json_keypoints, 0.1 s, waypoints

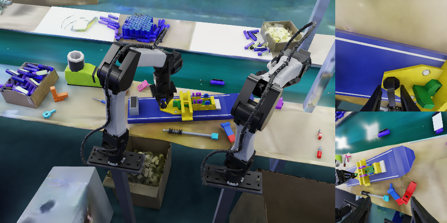R 281 -268 189, 41 43 -81, -2 -88 -48, 64. L 279 93 51, 2 1 -100, 45 -90 0, 31. Camera -579 -89 970, 66 12 -74, 19 -98 0
{"right": {"points": [232.5, -319.4, 285.6, 282.2, -231.3, 208.7, 280.6, -304.8, 168.9]}, "left": {"points": [276.8, 91.5, 171.0, 290.8, 69.5, 51.1, 267.9, 115.6, 51.0]}}

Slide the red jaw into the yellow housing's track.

{"right": {"points": [234.1, -317.0, 285.9, 278.6, -238.0, 201.1, 279.5, -294.9, 172.5]}, "left": {"points": [277.0, 92.6, 177.0, 291.6, 70.1, 57.2, 267.7, 116.2, 56.9]}}
